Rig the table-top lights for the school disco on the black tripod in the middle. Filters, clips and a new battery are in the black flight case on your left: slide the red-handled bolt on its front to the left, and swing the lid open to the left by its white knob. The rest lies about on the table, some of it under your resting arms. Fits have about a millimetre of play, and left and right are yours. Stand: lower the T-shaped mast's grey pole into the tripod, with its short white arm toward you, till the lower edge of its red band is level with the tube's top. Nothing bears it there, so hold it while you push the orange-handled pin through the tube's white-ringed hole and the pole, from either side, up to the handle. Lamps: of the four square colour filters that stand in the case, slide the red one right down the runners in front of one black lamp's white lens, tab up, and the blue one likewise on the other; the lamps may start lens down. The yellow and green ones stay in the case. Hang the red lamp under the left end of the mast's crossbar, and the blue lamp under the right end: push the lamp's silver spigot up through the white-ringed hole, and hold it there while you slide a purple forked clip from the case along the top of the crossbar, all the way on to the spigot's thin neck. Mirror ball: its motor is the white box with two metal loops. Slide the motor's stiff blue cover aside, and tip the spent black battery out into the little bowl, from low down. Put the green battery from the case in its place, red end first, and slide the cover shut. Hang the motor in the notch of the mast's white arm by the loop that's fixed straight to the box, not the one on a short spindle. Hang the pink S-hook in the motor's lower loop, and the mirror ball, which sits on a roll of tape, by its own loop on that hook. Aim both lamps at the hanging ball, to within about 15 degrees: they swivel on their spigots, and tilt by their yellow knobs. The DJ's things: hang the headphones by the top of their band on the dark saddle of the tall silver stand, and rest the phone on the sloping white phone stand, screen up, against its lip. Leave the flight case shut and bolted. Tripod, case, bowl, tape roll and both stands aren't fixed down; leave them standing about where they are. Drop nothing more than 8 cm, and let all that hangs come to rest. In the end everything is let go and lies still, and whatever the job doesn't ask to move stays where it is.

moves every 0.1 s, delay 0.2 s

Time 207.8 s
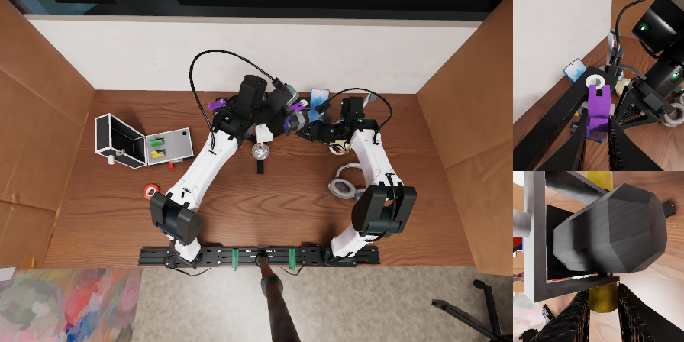C571 R541682350428562531569570519022 L527650352576548545550501414016

R500492499 L497500503
R500495500 L498500502
L498500502
hold
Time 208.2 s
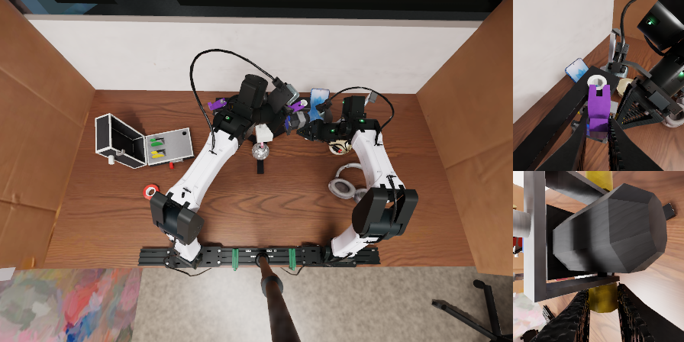C571 R541680350428562533569570520022 L527650353575548546552501414016

hold
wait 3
R500499500
R499496500
R500493501
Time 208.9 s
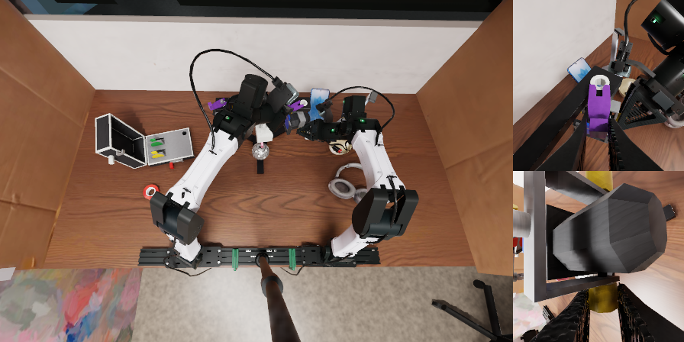C571 R541680350428562533569570520022 L527650353574548547553501415016

R501491502
R501494501
R501494501
R501494500
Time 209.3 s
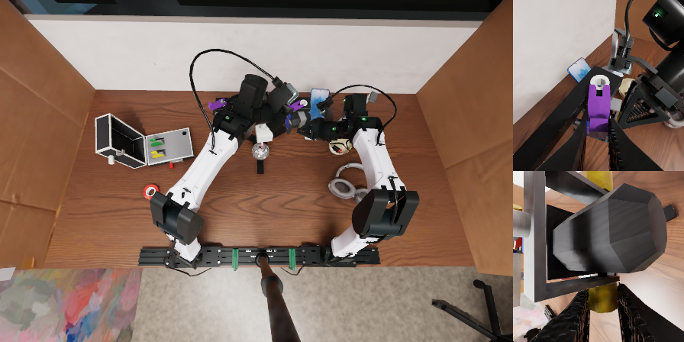C571 R541677350428562533569570519022 L527650353574548547553501415016

R501494501
R501493502
R501493501
R502493501
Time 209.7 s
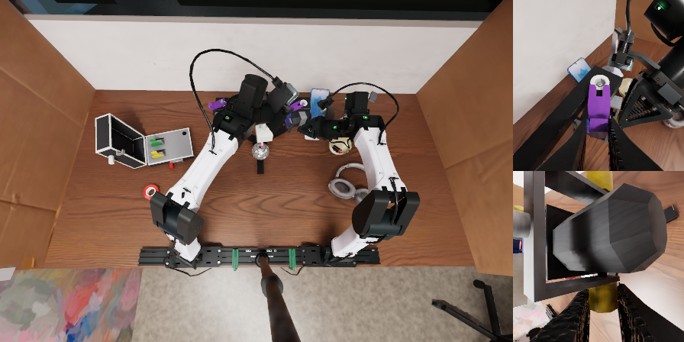C571 R541675350428562532569570519022 L527650353574548547553501415016

R502494501
R502493501
R501494501
R501494502
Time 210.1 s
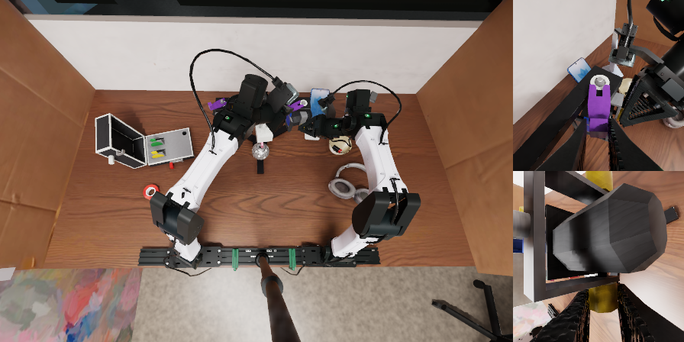C571 R541672349428562532569570519022 L527650353574548547553501415016

R502494501
R502494501
R502498502
R501500502
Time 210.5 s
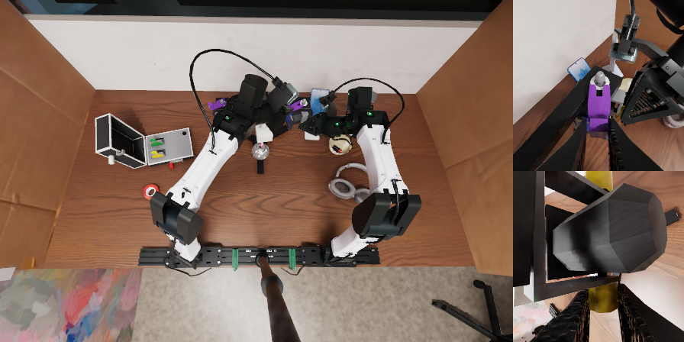C571 R541670349429562533569570519022 L527650353574548547553501415015

R502500502
R502500502
R501500502
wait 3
L503500501
L505500503
L506501505
L508501504
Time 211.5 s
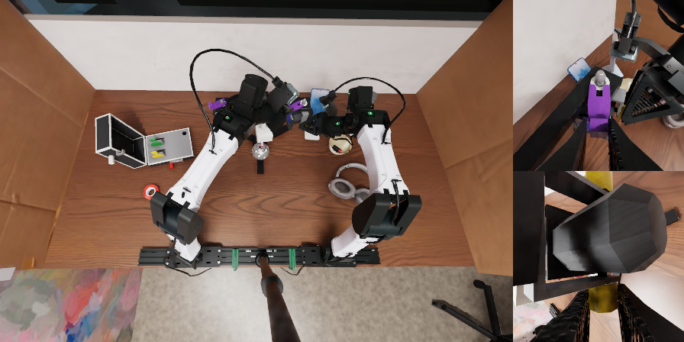C571 R541670349429562533569569519022 L527650354574548547553501415015

L509501503499500499490
L509501504
L509501505
L508501505
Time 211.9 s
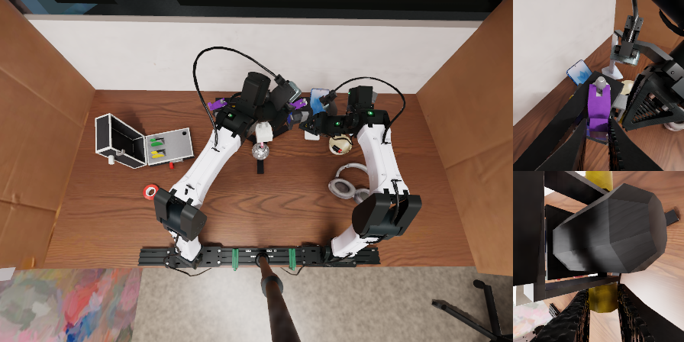C571 R541670350429562533569569520022 L530650355575548546552500415015

L506501503
L503502502
L502501501
L502502501
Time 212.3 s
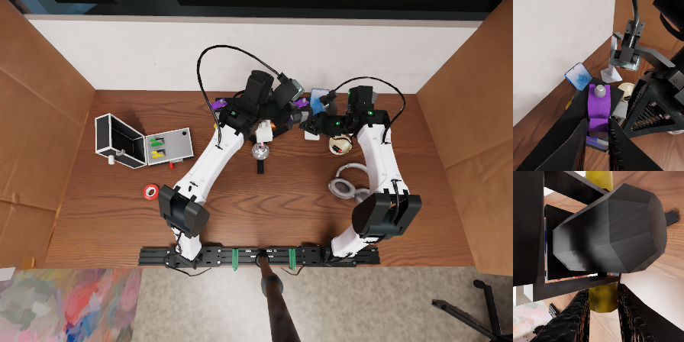C571 R541670350429562533569569520022 L531650356575547545552500414015

L502502501
L502501501
L501502501
L501502501
L501502500
L501501500
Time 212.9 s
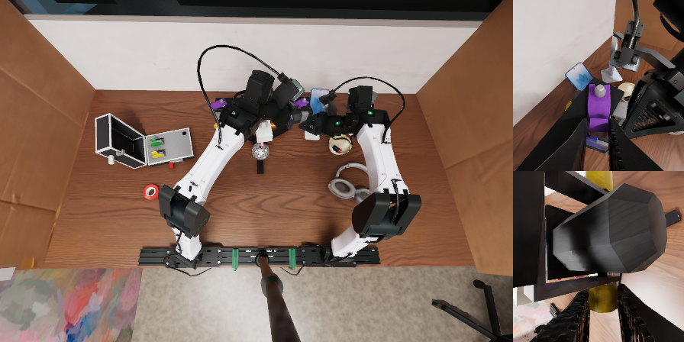C571 R541670350428562532569570520022 L531650356575548546552500415015

hold
hold
hold
R499502500
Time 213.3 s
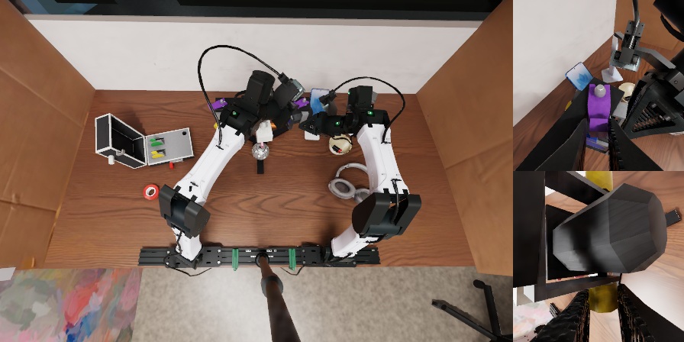C571 R541670350428562532569570520022 L531650356575548546553500415015

R498503500
R498503499
R499503499
R499503499
R499503498
R499503498
R499503498
R499503498
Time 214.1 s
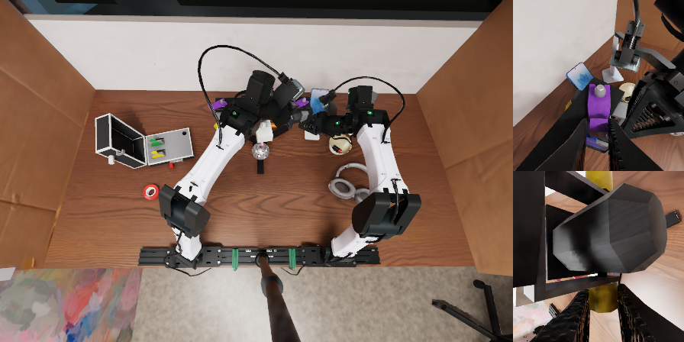C571 R541670350428562533569569520022 L531650356574548547553500415015

R499503497
R499503497
R499502496
R500502496
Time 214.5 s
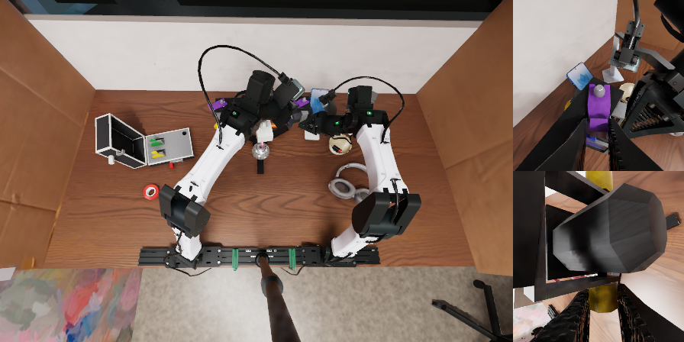C571 R541670351428561533569569521022 L531650356574548547553500415015

R500502497
R500501497
R500501498
R501500498
